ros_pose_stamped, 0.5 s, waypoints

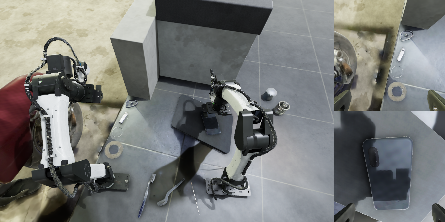R 337 -230 95, 3 0 -100, 13 -99 0, 93. L 272 327 327, 50 1 -86, 0 -100 0, 94. Camera -144 -11 906, 52 3 -85, 5 -100 -1
right_pose: {position: {x: 0.3375, y: -0.2298, z: 0.0948}, orientation: {x: 0.998, y: 0.066, z: 0.015, w: 0.001}}
right_gripper: {position: 0.0935}
left_pose: {position: {x: 0.2724, y: 0.3272, z: 0.3272}, orientation: {x: -0.965, y: -0.002, z: -0.261, w: 0.003}}
left_gripper: {position: 0.0940}

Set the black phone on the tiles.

right_pose: {position: {x: 0.3353, y: -0.2242, z: 0.0706}, orientation: {x: 0.997, y: 0.081, z: -0.002, w: -0.001}}
right_gripper: {position: 0.0938}
left_pose: {position: {x: 0.2723, y: 0.3272, z: 0.3273}, orientation: {x: -0.965, y: -0.002, z: -0.261, w: 0.003}}
